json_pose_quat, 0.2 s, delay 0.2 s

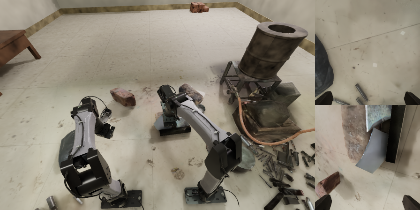R 360 -40 219, 42 8 -91, -90 -8 -42, 91. L 283 315 183, 15 6 -99, -27 -96 -10, 91. Camera -87 16 826, 66 -1 -75, -4 -100 -2
{"right": {"position": [0.360, -0.040, 0.219], "rotation": [0.174, -0.725, 0.654, -0.131], "gripper": 0.091}, "left": {"position": [0.283, 0.315, 0.183], "rotation": [0.039, -0.987, 0.141, -0.069], "gripper": 0.091}}

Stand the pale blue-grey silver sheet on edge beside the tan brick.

{"done": true}
